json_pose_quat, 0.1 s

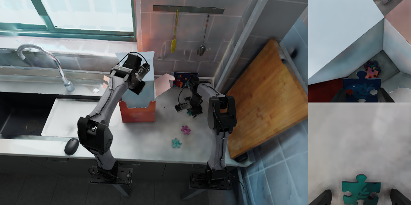R 399 -180 14, -1 -1 -100, 95 30 -1, 78. L 390 140 244, 46 -13 -88, -50 -85 -14, 42. Camera -171 42 967, 54 1 -84, 5 -100 2
{"right": {"position": [0.399, -0.180, 0.014], "rotation": [0.001, -0.590, -0.808, 0.006], "gripper": 0.078}, "left": {"position": [0.390, 0.140, 0.244], "rotation": [0.003, -0.930, 0.272, -0.246], "gripper": 0.042}}

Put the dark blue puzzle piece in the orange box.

{"right": {"position": [0.401, -0.180, 0.009], "rotation": [0.001, -0.590, -0.808, 0.005], "gripper": 0.040}, "left": {"gripper": 0.055}}
